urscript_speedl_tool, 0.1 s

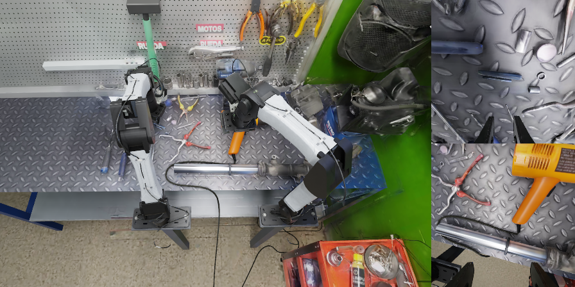R 63 734 452, -18 96 21, 97 14 20, 59. L -246 877 575, 1 100 -6, 94 -2 -34, 21. Camera 949, 0 88 47, 100 -1 0

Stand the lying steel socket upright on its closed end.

speedl(in_tool([0.000, 0.000, 0.000, 0.00, 0.00, 0.00]), a=5) # right
rq_move(89) # right
speedl(in_tool([0.125, 0.038, -0.009, 0.10, -0.15, 0.32]), a=5) # left
rq_move(196) # left
